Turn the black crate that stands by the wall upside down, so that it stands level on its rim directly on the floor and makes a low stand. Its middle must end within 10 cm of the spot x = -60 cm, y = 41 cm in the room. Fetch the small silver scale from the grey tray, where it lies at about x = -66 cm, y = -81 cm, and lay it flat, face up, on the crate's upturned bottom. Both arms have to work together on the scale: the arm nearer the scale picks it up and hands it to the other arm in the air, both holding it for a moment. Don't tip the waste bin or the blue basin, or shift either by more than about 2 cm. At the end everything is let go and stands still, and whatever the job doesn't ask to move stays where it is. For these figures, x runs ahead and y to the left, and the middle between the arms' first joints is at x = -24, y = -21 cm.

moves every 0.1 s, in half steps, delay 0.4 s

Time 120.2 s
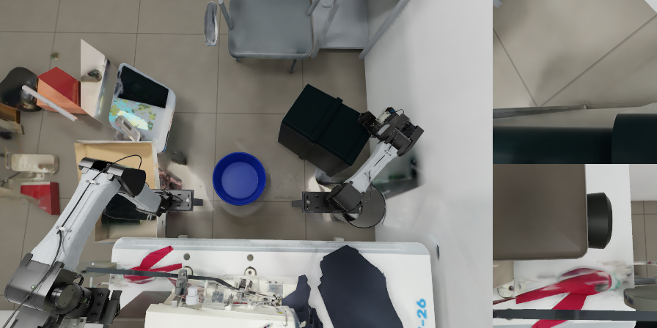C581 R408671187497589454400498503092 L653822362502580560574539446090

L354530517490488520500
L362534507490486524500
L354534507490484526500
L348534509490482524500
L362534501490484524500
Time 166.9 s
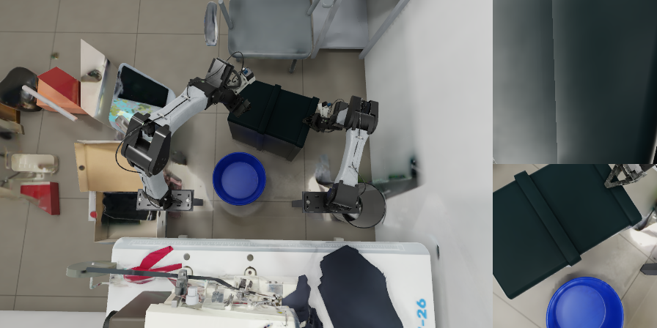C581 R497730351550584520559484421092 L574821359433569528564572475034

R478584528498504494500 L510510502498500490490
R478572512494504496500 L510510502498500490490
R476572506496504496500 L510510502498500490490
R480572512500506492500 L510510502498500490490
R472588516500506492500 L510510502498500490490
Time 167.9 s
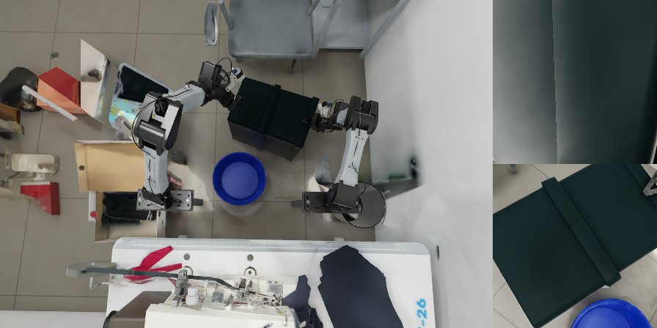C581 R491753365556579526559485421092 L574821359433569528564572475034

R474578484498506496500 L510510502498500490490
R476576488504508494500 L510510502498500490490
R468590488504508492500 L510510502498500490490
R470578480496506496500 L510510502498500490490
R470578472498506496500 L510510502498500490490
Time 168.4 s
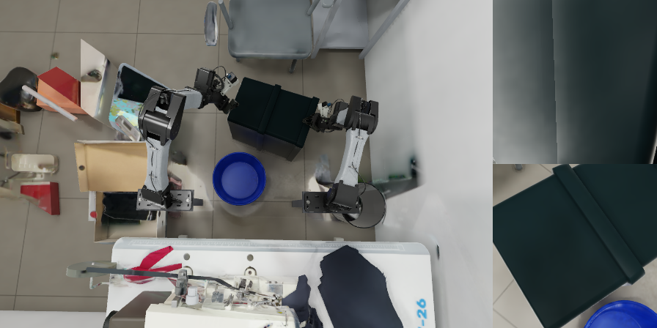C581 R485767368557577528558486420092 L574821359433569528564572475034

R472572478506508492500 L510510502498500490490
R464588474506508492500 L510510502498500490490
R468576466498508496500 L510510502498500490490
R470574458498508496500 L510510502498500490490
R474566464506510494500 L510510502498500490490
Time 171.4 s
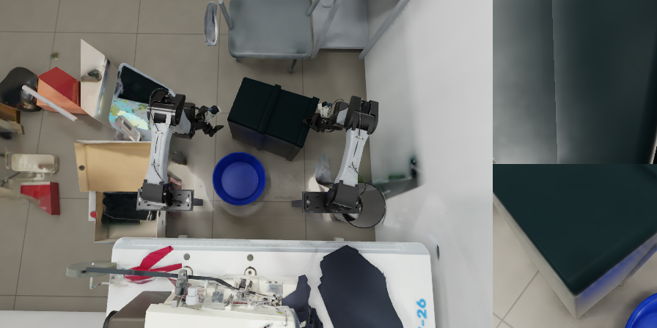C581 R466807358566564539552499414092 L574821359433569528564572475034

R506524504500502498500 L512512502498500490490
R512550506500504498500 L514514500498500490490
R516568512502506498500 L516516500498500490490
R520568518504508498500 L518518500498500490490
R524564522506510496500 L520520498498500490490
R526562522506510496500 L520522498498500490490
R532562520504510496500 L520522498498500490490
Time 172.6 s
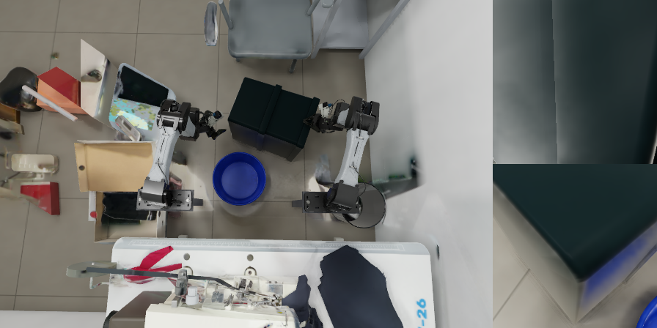C581 R468828360569562537548498413092 L575822359432568528564573475034

R532518512 L514520500498500488490
R528514510 L514520500498500488490
R528512516 L514520500498500488490
R530510520 L514520500498500488490
R528508518 L514520500498500488490
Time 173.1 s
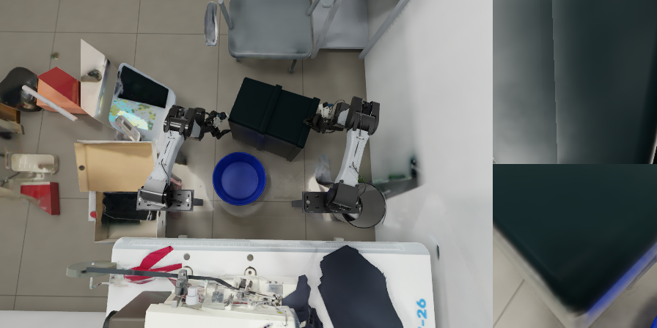C581 R474837362572561535544500410092 L575822359432568528563573475034

R522506516 L514520498496500488490
R520508516 L514520498496500488490
R522508516 L514520500498500488490
R522508516 L514520500498500488490
R518506514 L514520500498500488490
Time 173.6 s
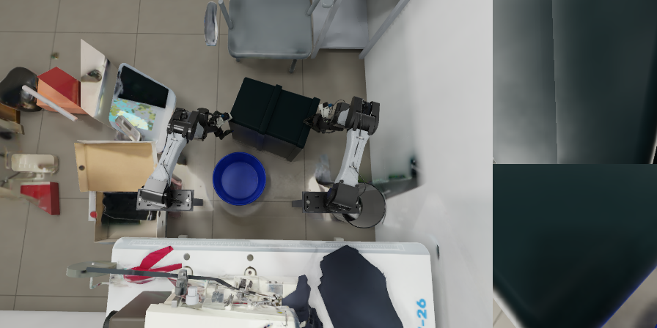C581 R478839363573560534543499410092 L575822359432568528563573475034

R514502514 L514520500498500488490
R512500514 L514520500498500488490
R510498512 L514520498496500488490
R510498512 L514520498496500488490
R510498510 L514520500498500488490
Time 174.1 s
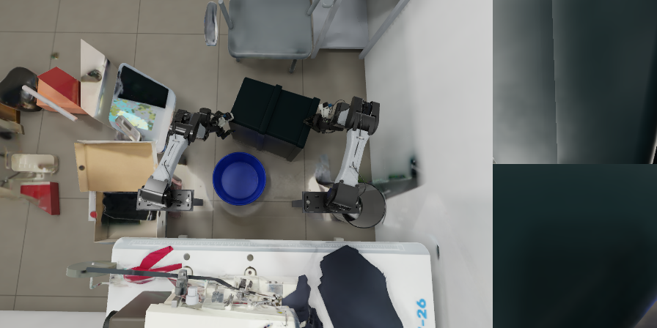C581 R480841363572560534543499410092 L575822359432568528563573475034

R506498508 L514520500498500488490
R502498504 L514520500498500488490
L512520500496500488490
L512518500496500488490
L512518502498500488490
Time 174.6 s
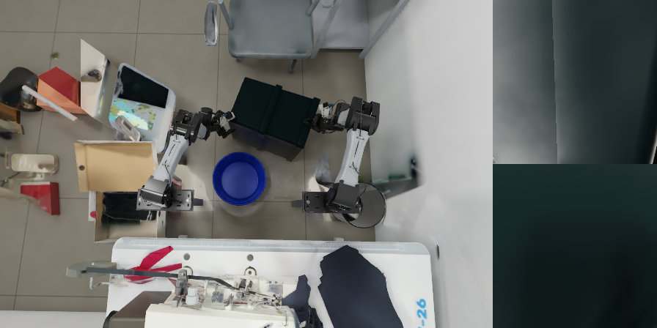C581 R481841365572561534544499410092 L575822359432568528563573475034

L512518502498500486490
L512518502498500488490
L512518500496500488490
L512518500496500488490
L512518502498500486490
L512518502498500486490
L510518500496500488490
L508522502496500488504
L506526508496500486500
R510496496500504498500 L512528506498500486500
R520492494500506498500 L518530504496502488500
R528488492502508496500 L524534500496502488500
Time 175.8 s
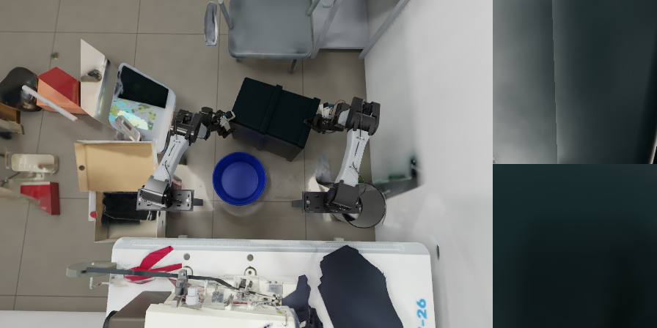C581 R481841365571561535544499410092 L576822358432568528563574475034

R530484494502510494500 L530536498496502486500
R526480496504510492500 L536540498498504486500
R524476500504510490500 L542542496496504484500
R530472498504512490500 L546544494496504484500
R536466496506514488500 L552546494496506482500
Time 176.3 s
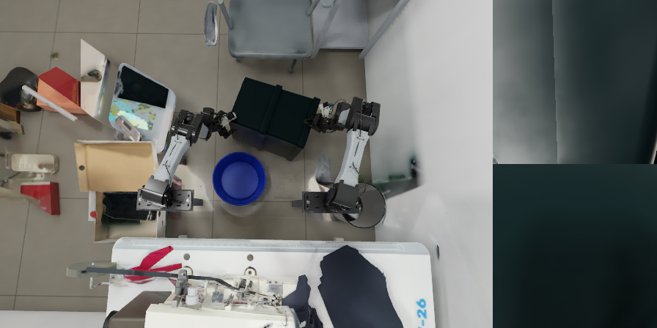C581 R483841364572561533542499409092 L576822359431567527563574476033

R542460494506514488500 L558548492494508480500
R546456492506516488500 L564548490492510480504
R550450494504514488500 L568546488492512478500
R554444496504514490500 L570544486490514478500
R558438496504514490500 L576542487490514478500
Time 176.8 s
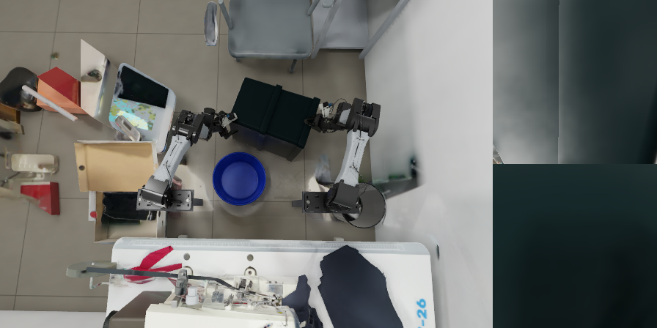C581 R484841363573560533542499409092 L576822359428564526561577480032

R564432500506514490500 L582542487488516478500
R570426504508514488500 L586540491490516478500
R574418507508514488500 L592538491490516478500
R578410509510514486500 L596536489488518478500
R582402513512514486500 L600536487488518478504
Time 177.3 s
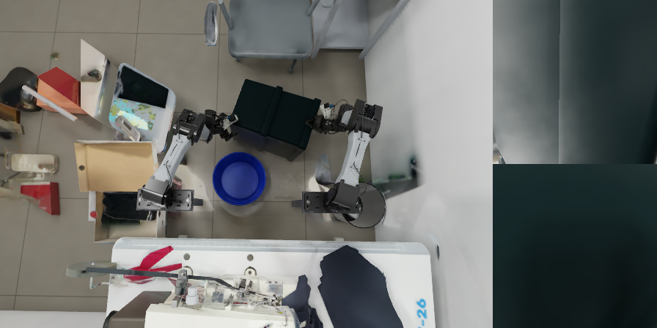C581 R485840359572562532542497409092 L578822357426562525560578483031

R586398515512512486500 L604534487488518478500
R588396515512512486500 L604534487490516480500
R590396515512510486500 L608534487490516478500
R590396513512510488500 L608534487492516480504
R592396513512508488500 L610534487492514478500
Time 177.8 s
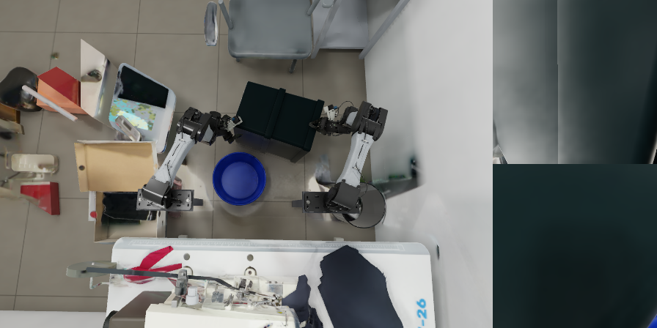C581 R490835355570564530543496410092 L583822355425561526558579483030

R592396515512508488500 L610534487492514480500
R580406521512508486500 L596534491492514478500
R576410521514510486500 L592536491492514478504
R574412523514508486500 L588536491490512478500
R574410521514508486500 L590536489490512478500
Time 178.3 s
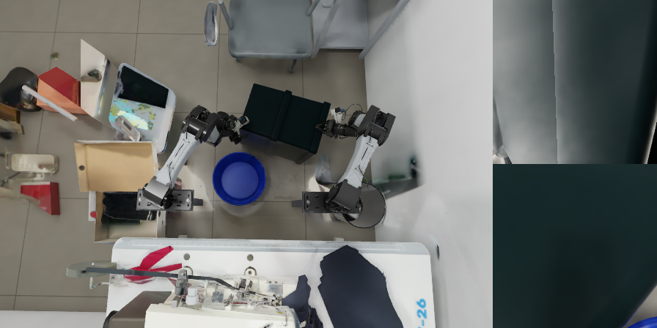C581 R498828352569565530544496410093 L590822352424559527556581482028

R570414524514510484500 L586536491490514476500
R566418524514510484500 L584538491490514476500
R550434520510506488500 L586538491488514476504
R536448520508502492500 L588538489488514476500
R530452518506500494500 L592538489490514476500
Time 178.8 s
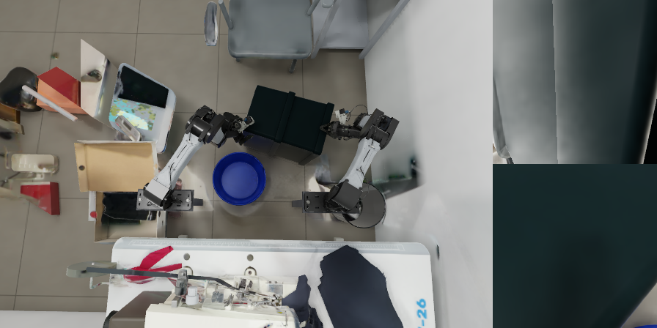C581 R505822350569566531544496410093 L596822350423557528555582483027

R528452520506498494500 L592540487488514474500
R526452522506498494500 L592540487488514474500
R526454522506496496500 L594540487488514474500
R522456524508496496500 L592540487488514474500
R518460524508496496500 L590540489488514472500
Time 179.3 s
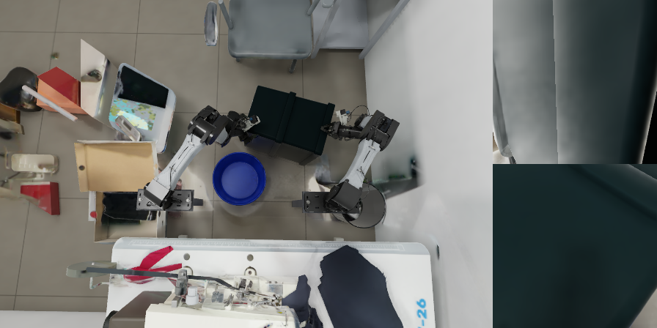C581 R511817350572563529540497408093 L597822350422556528553583484026

R514462526508498496500 L588540489488514472504
R512462526508498496500 L586540489488514472500
R514462528508498496500 L586540491488514472500
R514462528508498496500 L586540491488514472500
R512466526506498496500 L584540491486514472500
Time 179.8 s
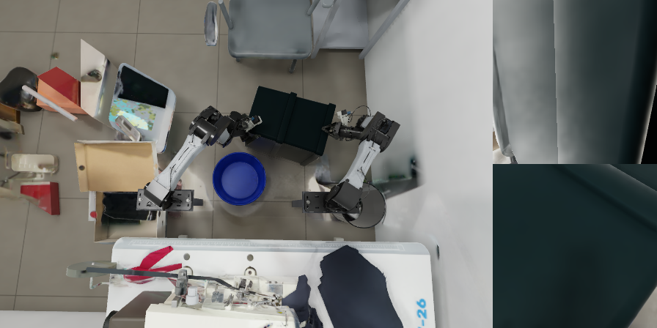C581 R513816349572562529540497408093 L598822349421555528553584485026

R506478516 L584540491486514472500
R500494506 L584540491486514472500
R496504500 L584540491486514472500
R496506498 L584540491488514472500
R496504498 L584540493488514472500
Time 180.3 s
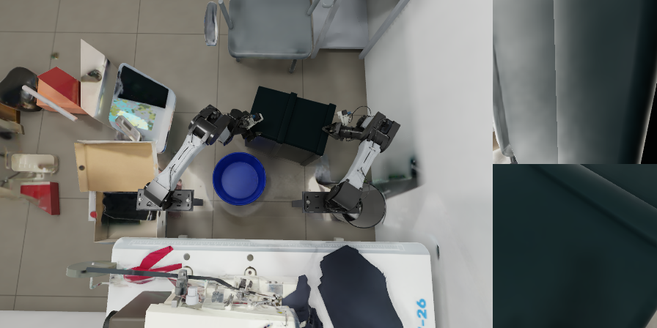C581 R515811352573560531540499408093 L598822349421555528552584485026

R498504498 L582540493486514472500
R498504498 L582540493486514472500
R498504498 L582540493486514472500
R498504498 L582540493486514472500
R498504498 L582540493486514472500
R498504498 L582540493486514472500
R500504498 L582540493486514472500
R500500500 L500500500500500500500
hold
L504502500
L508502500
L508502500
R516500476502484500500 L502500502
R532500452502468500500 L498496504
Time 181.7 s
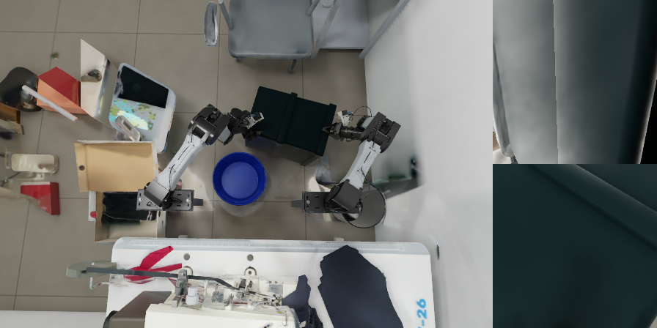C581 R515811352573560531540499409093 L598822349421554528552584484026

R528504454498472500500 L498496502
R532508448496464502500 L494494506
R528504456498452500500 L488492510
R512506476500456500500 L490492512
R520508466500456500500 L490490514500500498530
R520512464502450500500 L490490514500498498530
R522520462502440500500 L484480516498504506540
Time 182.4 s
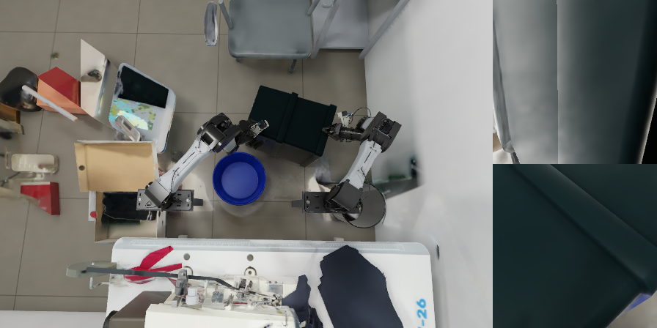C581 R522811343569560541552499414093 L598822348421554529552584484025

R530526452504438500500 L484466528500510514533
R512522476504450498500 L482458536502512518520
R498528486506450498500 L490446554508518522505
R488538488504452500500 L490442558510520524500
R492540486506454500500 L490442558510520526500
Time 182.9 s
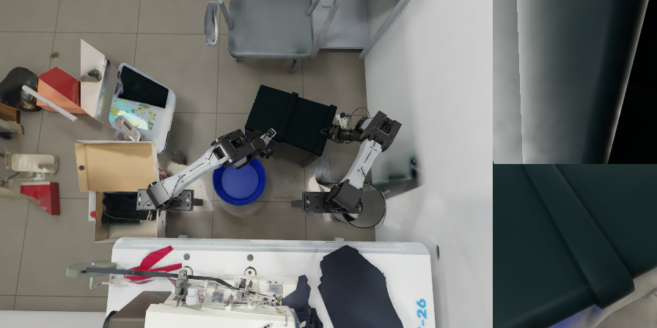C581 R531811333556561556571500429093 L598826344426563522561578486074

R494530482506468498500 L490442558510520526500
R494526486506472498500 L490442558510520524500
R488528490504474500500 L490444558510520524500
R488530492504474502500 L490444556510518524500
R492530486504478502500 L496446552510518524500
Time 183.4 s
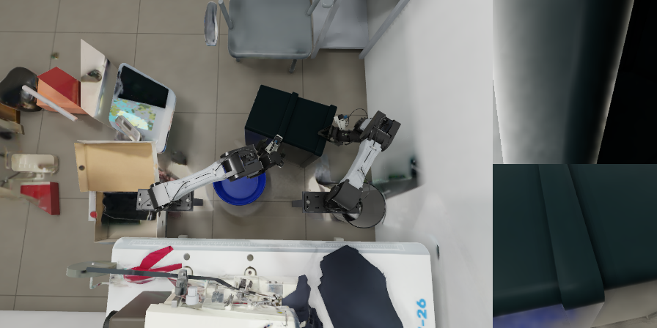C581 R537813328541559569586501449093 L598827342426565519563576486086

R492528484504482500500 L500448550512518524500
R492528486504482500500 L500450548516516522500
R488530486504482502500 L502454546518512520500
R488528488504484502500 L502458538516510516500
R486526492506488500500 L500470528514508514500
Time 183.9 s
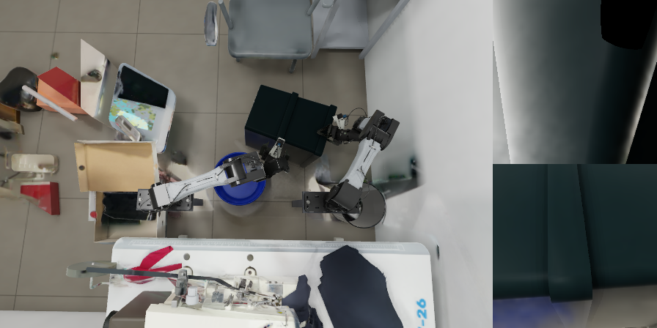C581 R540815326532558575592501460093 L596827343426565519562576482086

R482524496504492500500 L496480514508506512500
R478526496504494504500 L494490504504504510500
R478526496504496504500 L498496500504502506500
R480526494504496504500
R482524494 L500504496
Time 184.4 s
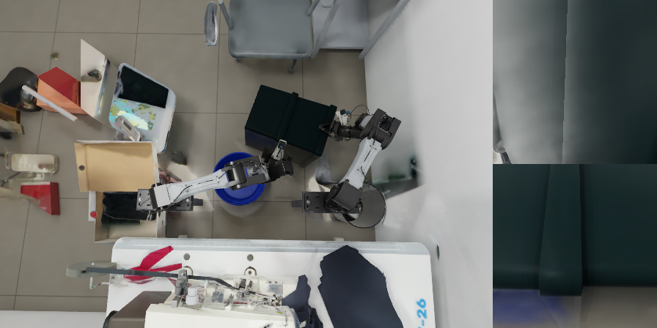C581 R542815325527557577594500467093 L597822349424559526557581483086

R492512496 L498506494
L498506494
R508494502 L498506494
R506496502 L498506494
L498506494
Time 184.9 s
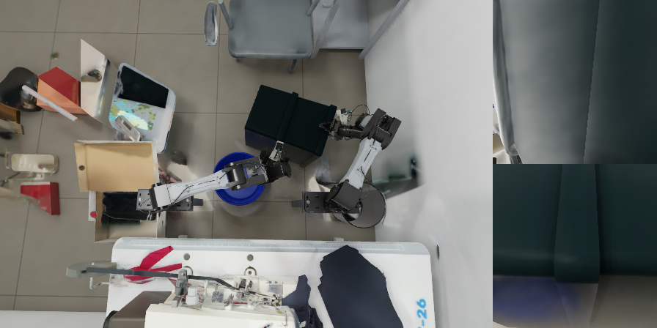C581 R538819324524557578595503469093 L596820350422556529553583484086

L498506494
L498506494
R504508510498502500494 L500508500500508494500
R508514520498504500494 L502508504504516490500
R508524530498504502488 L500502500498522490500
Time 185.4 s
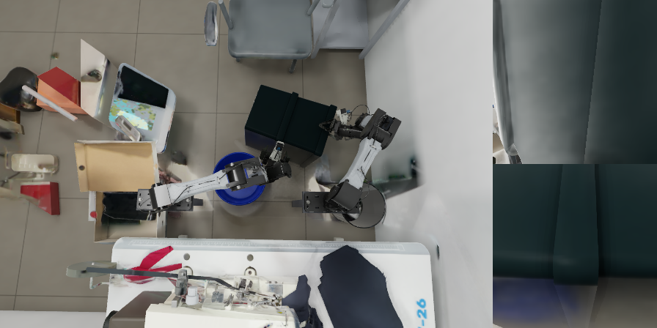C581 R539818325524556579595502469093 L596820350422556529554583485086

R504532536498504504488 L504488508494526492500
R496528532498504506491 L510480514494522496500
R494528530496504508490 L508480516494522496500
R498526526496504508492 L506486514496522494500
R500522524496504506500 L502490510492520496500
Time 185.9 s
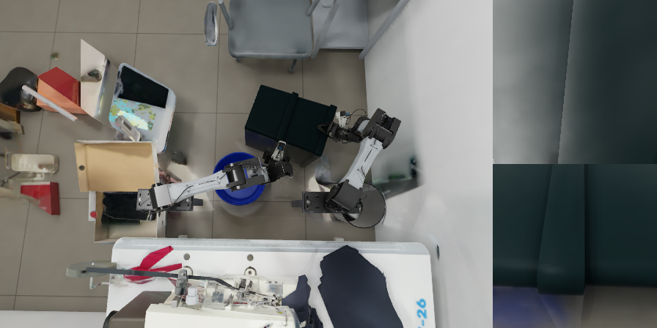C581 R542819326526555579595499469080 L596824350428559538559580488086

R496522524496504506500 L498490510492520496500
R494522522496502506500 L500490514496520494500
R494522520496502506500 L500488514496520494500
R494520516496504506500 L502490514496522494500
R494518514496504506500 L504490516498526492500
